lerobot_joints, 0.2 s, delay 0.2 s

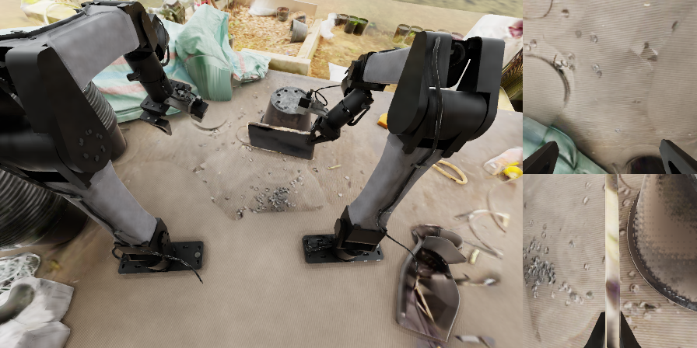R joints -9 107 75 -68 -31 -76, 310 -186 83, -6 55 -83, 89 -35 -30, 8. L joints -4 99 90 -75 3 109, 339 205 152, 10 -5 -99, -92 38 -11, 91. Camera -97 0 560, 52 -5 -85, -5 -100 3
{"right_j1.pos": -9.4, "right_j2.pos": 106.9, "right_j3.pos": 74.9, "right_j4.pos": -67.6, "right_j5.pos": -31.4, "right_j6.pos": -76.4, "right_grip.pos": 9, "left_j1.pos": -3.7, "left_j2.pos": 98.9, "left_j3.pos": 90.3, "left_j4.pos": -74.6, "left_j5.pos": 3.2, "left_j6.pos": 108.7, "left_grip.pos": 99}

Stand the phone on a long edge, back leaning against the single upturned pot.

{"right_j1.pos": -11.6, "right_j2.pos": 110.9, "right_j3.pos": 80.0, "right_j4.pos": -73.6, "right_j5.pos": -35.2, "right_j6.pos": -83.0, "right_grip.pos": 0, "left_j1.pos": -3.7, "left_j2.pos": 98.9, "left_j3.pos": 90.3, "left_j4.pos": -74.6, "left_j5.pos": 3.2, "left_j6.pos": 108.7, "left_grip.pos": 100}
